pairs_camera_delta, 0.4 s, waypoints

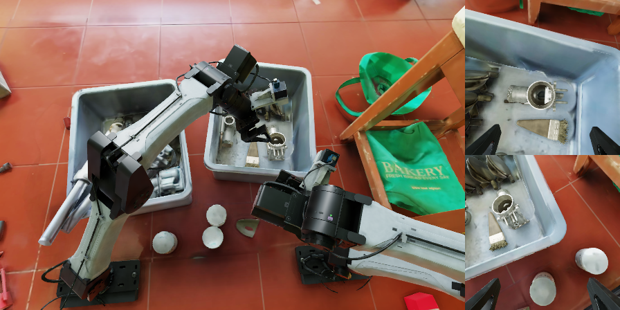R 166 77 563, 19 -21 96, 89 45 -8, 93. L 89 -82 647, 66 35 66, 7 84 -53, 94. Camera 719, 5 -38 -92

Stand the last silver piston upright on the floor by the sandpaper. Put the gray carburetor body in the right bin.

R: position x=+20 y=-27 z=+8 rotation rx=-0.1 ry=+3.5 rz=-0.2 grip=+1 | L: position x=-30 y=-22 z=-40 rotation rx=+2.5 ry=-1.8 rz=-2.2 grip=+1
